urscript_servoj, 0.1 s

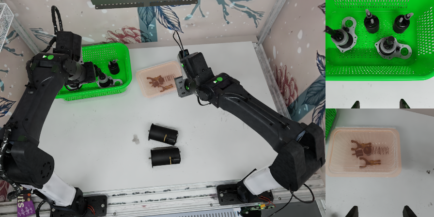R joints 31 90 76 -35 10 11, 389 -114 193, 63 18 -76, 27 -96 0, 50. L joints -11 100 98 -59 -9 -15, 431 249 218, 47 6 -88, 10 -99 -1, 44. Camera -43 -7 847, 45 -3 -89, -8 -100 -1
servoj([0.5341, 1.5769, 1.3214, -0.6044, 0.1824, 0.1867]) # right
rq_move(118) # right
servoj([-0.1874, 1.7538, 1.7165, -1.0366, -0.1506, -0.2532]) # left
rq_move(135) # left

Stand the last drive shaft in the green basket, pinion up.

rq_move(119) # right
servoj([-0.1874, 1.7513, 1.7202, -1.0397, -0.1452, -0.2520]) # left
rq_move(134) # left
